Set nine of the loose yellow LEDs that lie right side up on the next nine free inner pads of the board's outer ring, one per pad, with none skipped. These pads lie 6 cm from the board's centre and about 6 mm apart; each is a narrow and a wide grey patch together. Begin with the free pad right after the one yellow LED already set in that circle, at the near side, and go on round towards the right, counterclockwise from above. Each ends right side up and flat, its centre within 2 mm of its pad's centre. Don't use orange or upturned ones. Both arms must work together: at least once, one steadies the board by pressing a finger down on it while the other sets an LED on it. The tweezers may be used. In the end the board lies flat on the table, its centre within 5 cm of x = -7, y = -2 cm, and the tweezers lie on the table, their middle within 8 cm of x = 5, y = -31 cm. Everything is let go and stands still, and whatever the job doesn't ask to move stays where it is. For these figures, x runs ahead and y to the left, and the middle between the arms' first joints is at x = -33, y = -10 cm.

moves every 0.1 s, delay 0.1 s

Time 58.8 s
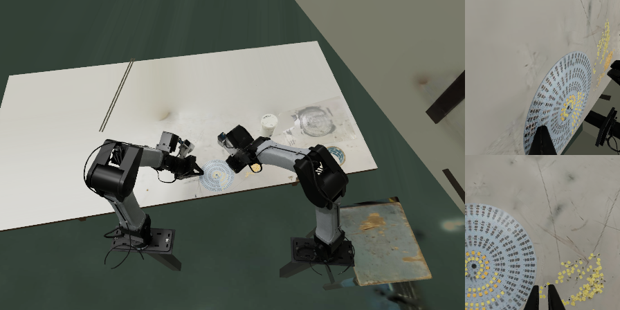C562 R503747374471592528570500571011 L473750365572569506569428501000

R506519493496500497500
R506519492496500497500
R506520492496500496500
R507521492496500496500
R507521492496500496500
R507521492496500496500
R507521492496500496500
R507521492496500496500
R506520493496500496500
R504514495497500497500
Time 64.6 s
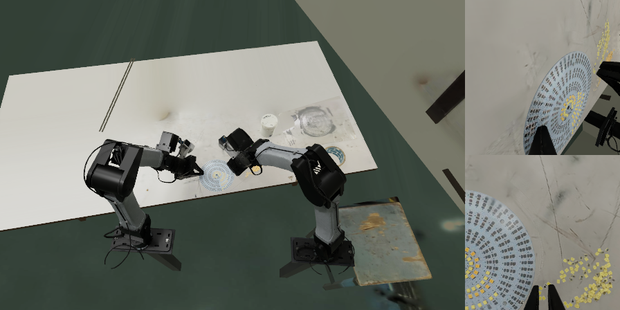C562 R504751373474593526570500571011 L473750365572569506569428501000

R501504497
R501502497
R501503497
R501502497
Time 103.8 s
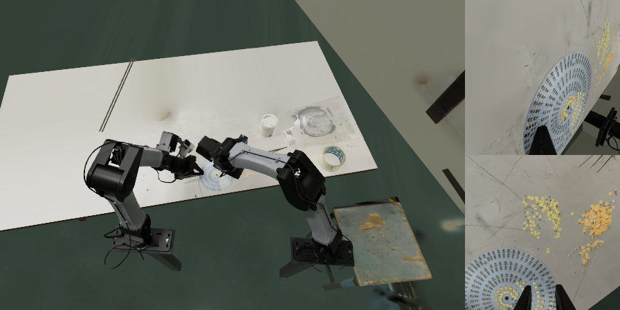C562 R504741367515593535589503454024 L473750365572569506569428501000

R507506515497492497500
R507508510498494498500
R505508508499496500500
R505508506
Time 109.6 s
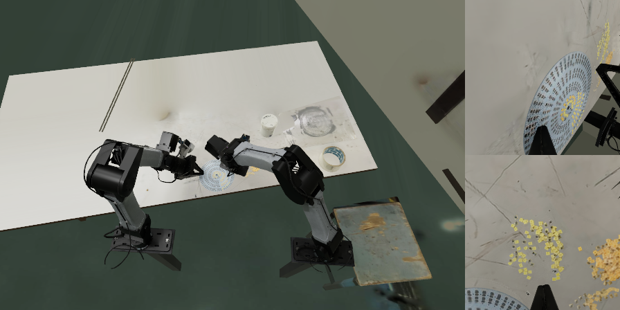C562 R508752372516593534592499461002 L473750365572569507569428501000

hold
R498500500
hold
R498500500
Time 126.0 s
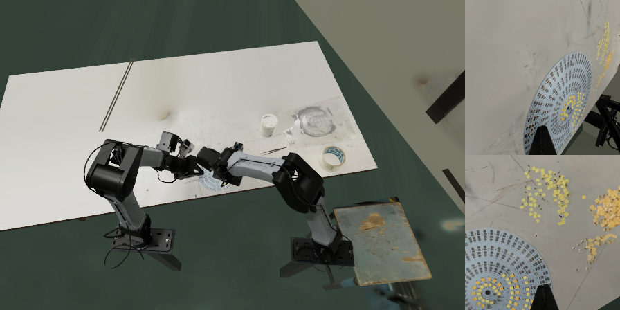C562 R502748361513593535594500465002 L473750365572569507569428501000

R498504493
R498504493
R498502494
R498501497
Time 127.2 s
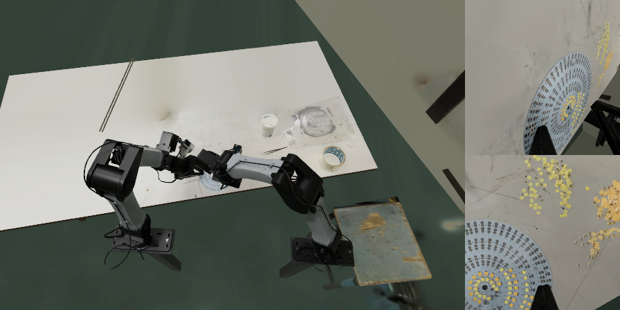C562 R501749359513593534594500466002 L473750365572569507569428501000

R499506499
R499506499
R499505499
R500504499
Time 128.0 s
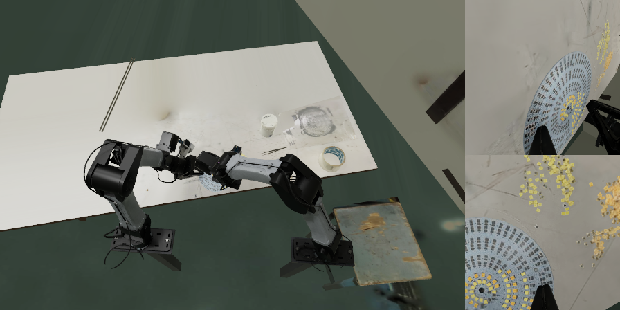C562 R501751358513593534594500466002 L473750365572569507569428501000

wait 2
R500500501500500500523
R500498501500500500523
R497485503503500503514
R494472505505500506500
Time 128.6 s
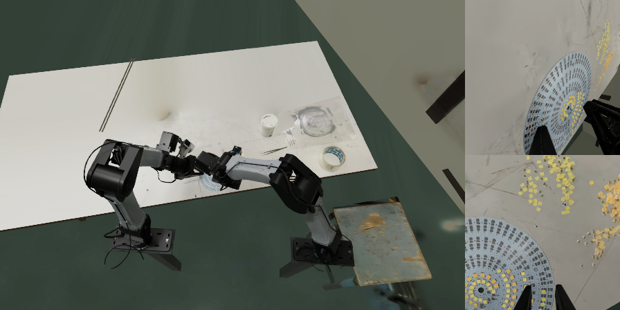C562 R501751358513593534594500466024 L473750365572569507569428501000

R492464506506500508500
R491456506507500510500
R493461507506491508500
R496471507505483505500
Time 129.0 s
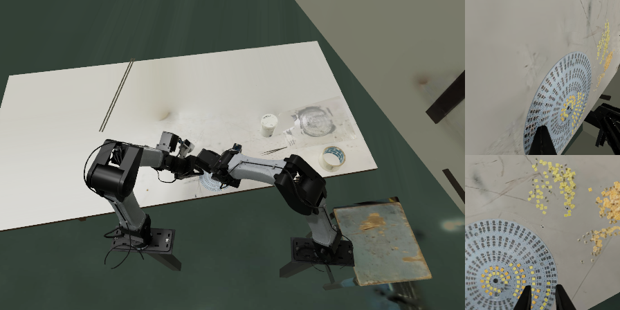C562 R499744359507592538594506467024 L473750365572569507569428501000

R498481507503476503500
R499486509502472502500
R497485512503470502500
R496482514504469503500
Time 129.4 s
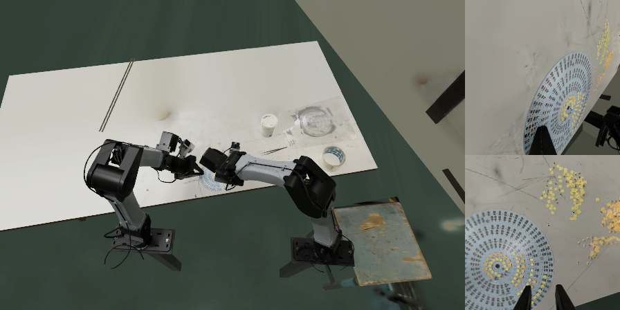C562 R501744359500593537599504490024 L473750365572569507569428501000

R494480514504468504500
R494480514504468504500
R494481514504468504500
R495482514504468503500
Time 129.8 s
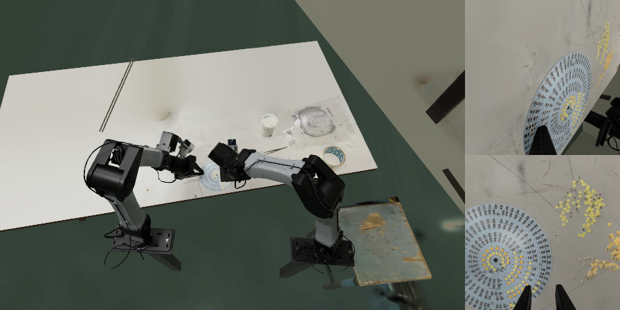C562 R502744361490593535598504518024 L473750365572569507569428501000

R495482513504467503500
R495481513505467504500
R495481512505467504500
R496481512505467504500
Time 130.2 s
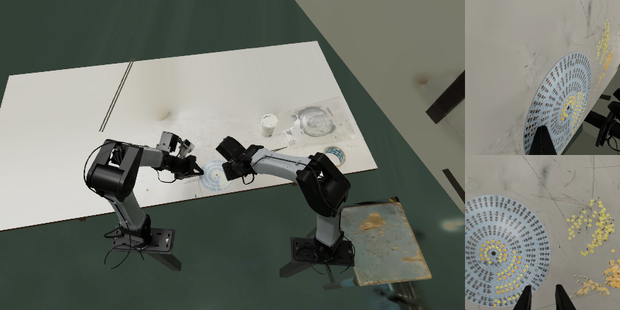C562 R504744364482594529589503545024 L473750365572569507569428501000

R495482512505467504500
R496482512505467504500
R496482511504467504500
R495482511504466504500
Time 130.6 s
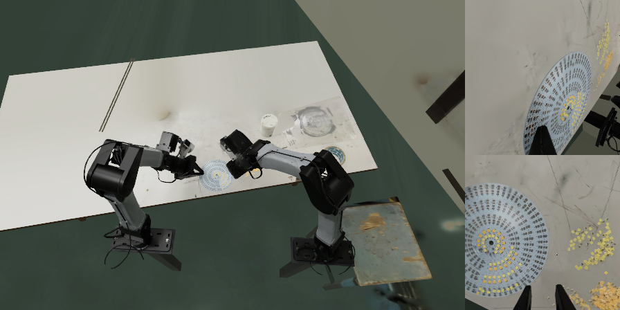C562 R505744366475594523573503568024 L473750365572569507569428501000

R495483512504466504500
R494485512504466504500
R495490509503466503500
R497492507502466502500
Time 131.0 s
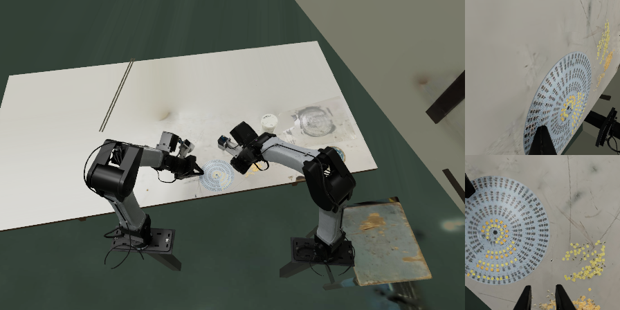C562 R506742369468594516550502587024 L473750365572569507569428501000

R498492506502466502500
R498491506502467503500
R498491505501467503500
R498492504501467503500
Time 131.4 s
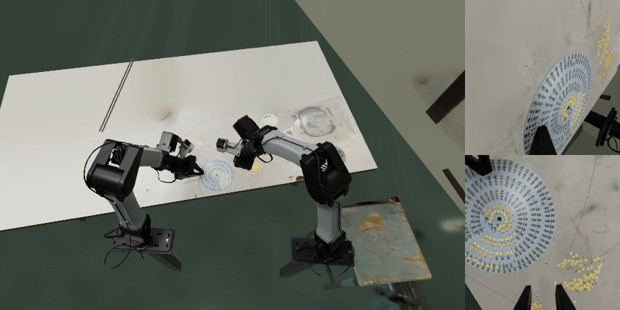C562 R506743371466594506522502597024 L473750365572569507569428501000

R498492502501467502500
R500493500500467502500
R503497500500475503500
R505501500499484503500
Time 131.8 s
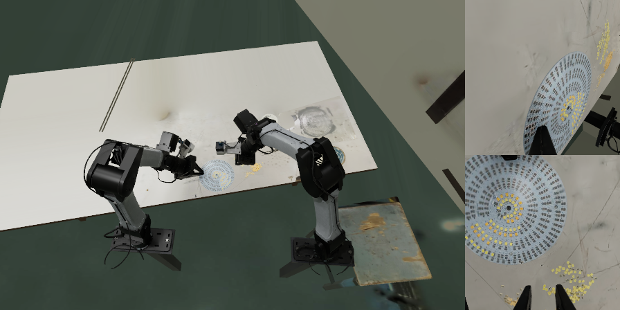C562 R506743373467594498494500600024 L473750365572569507569428501000

R507503500499491503500
R504502500499495504500
R503503499499496504500
R502505499499497504500
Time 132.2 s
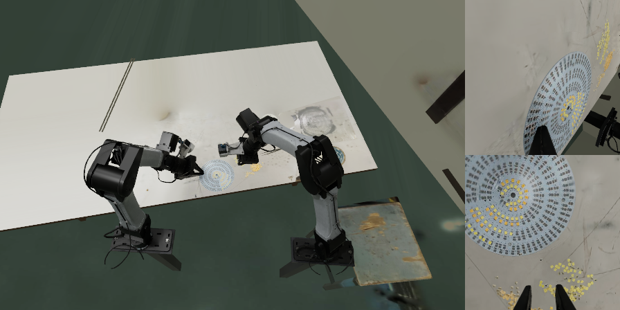C562 R509745373467594495488501599024 L473750365572569507569428501000

R501505500499498504500
R500504501499498504500
R499503501499499504500
R499502501499499504500
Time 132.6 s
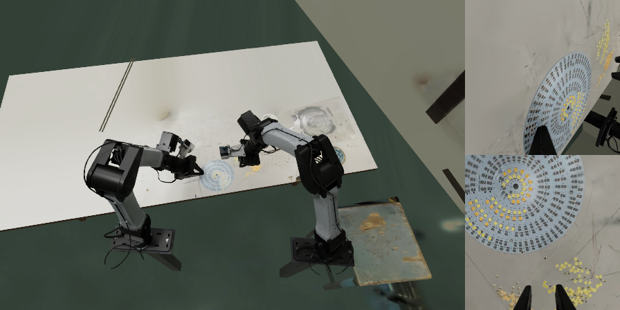C562 R510748373468595495487501599024 L473750365572569507569428501000

R499500500499499504500
R499499501499499504500
R498498501499499504500
R498497501499499504500
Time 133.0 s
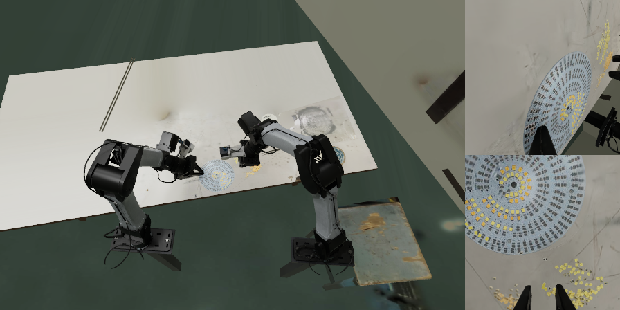C562 R510748373468594495487501599024 L473750365572569507569428501000

R498497500499499504500
R498497500499499504500
R499498500499499504500
R499498500
hold
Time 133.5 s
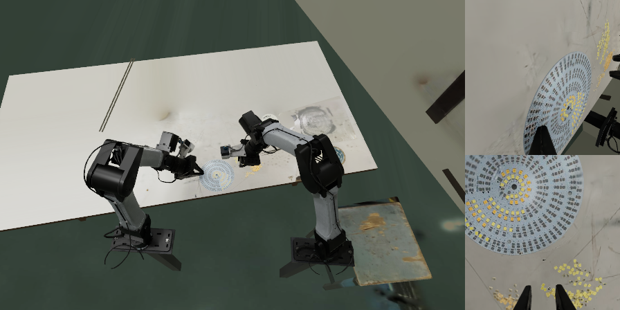C562 R510748373465593494487501599024 L473750365572569507569428501000

R499498500
hold
hold
hold
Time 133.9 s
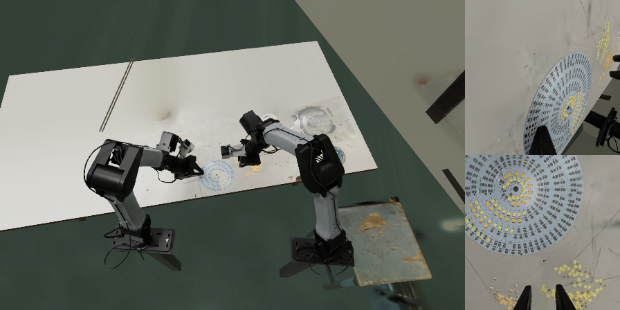C562 R509748373464593494486501599024 L473750365572569507569428501000

R500502502502500501489
R499504504503500502488
R500504504503500501493
R499503504
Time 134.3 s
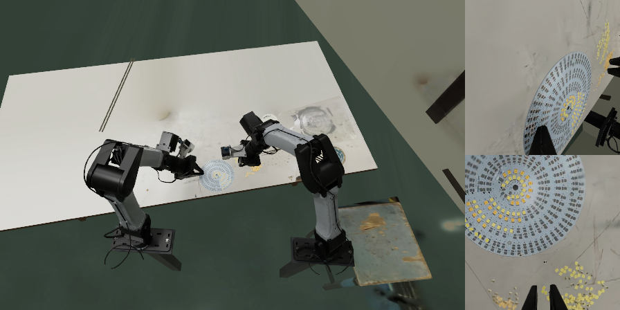C562 R510749373463593494486501599013 L473750365572569507569428501000

R500503504501500500500
R500504502
R501505501
R501506500
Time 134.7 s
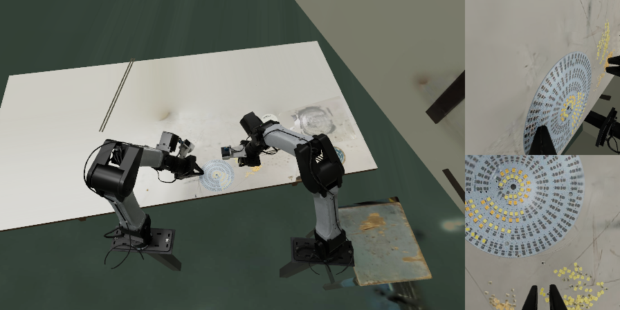C562 R509750373463593495486500599013 L473750365572569507569428501000

R502507500499500499500
R502507499
R502507499
R501506500
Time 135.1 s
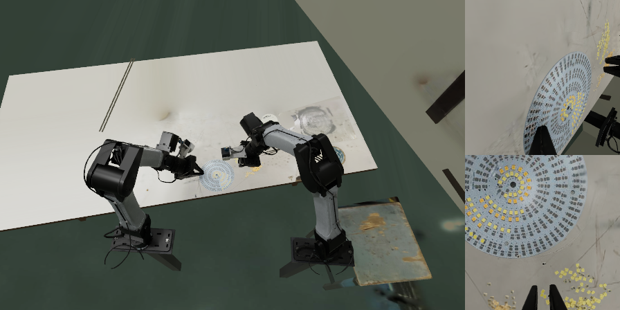C562 R509751373463593494485500599013 L473750365572569507569428501000

R501506500498501499500
R501505499
R501504500
R501502501
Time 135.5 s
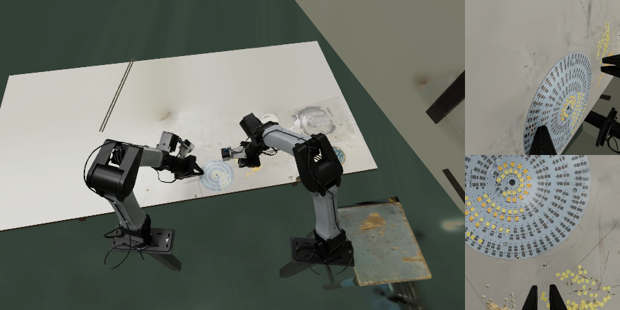C562 R509752373463593494485501599013 L473750365572569507569428501000

hold
hold
hold
hold
hold
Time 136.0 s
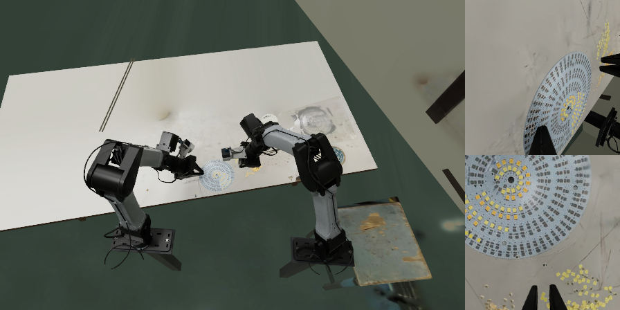C562 R510752373464593493486501599013 L473750365572569507569428501000

hold
hold
R499501501
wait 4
R500500500501500500495
R500500500501500500495
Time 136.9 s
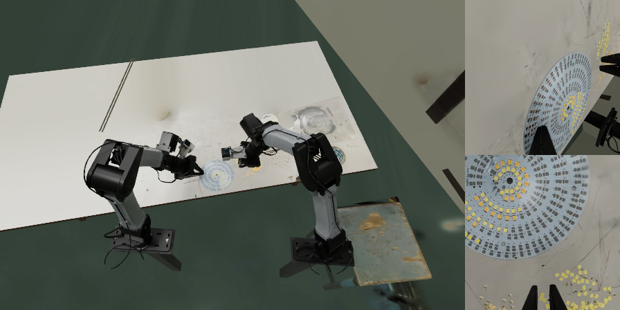C562 R510752373463593493486502599011 L473750365572569507569428501000

R500500500501500500495
R500500500501500500495
R501500499500500499495
hold
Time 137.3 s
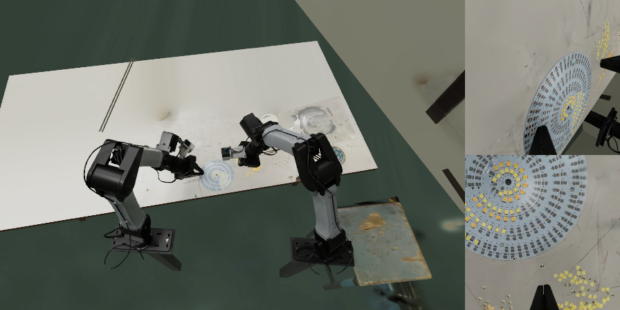C562 R509752374463593494486501599003 L473750365572569507569428501000

hold
hold
R502500499500500499506
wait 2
R499487502503500501500
R498474505506500503500
R497464507509500505500
R495455509511500506500
R495462506508507505500
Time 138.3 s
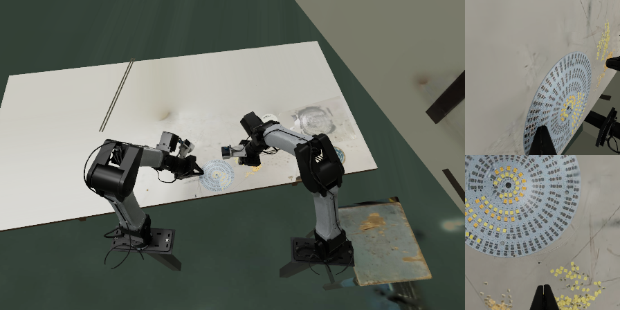C562 R509747375461592498486496599003 L473750365572569507569428501000

R496475504505515504500
R497486500502522502500
R495490499501526502500
R491487502503527503500
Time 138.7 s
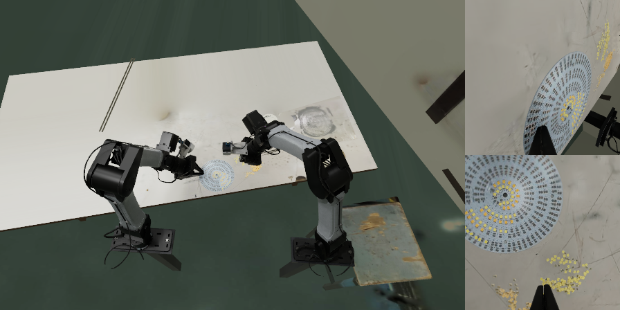C562 R510744373462593504503497600003 L473750365572569507569428501000

R490483505504528504500
R491482507505529504500
R491483507504530504500
R491484505504530504500
